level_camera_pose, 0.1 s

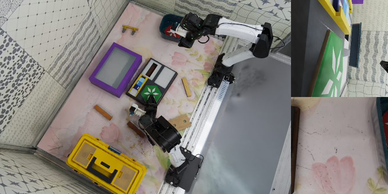R 200 1023 651, -37 91 19, 45 0 89, 28. L 32 1129 350, 7 22 97, 3 -98 21, 57. Camera 1189, 0 95 31, 100 0 0
R550756413463591519545500589028 L508782337507522597503402521057

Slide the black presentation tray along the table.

R549757412461591515537500593037 L508782336506521598503402521058
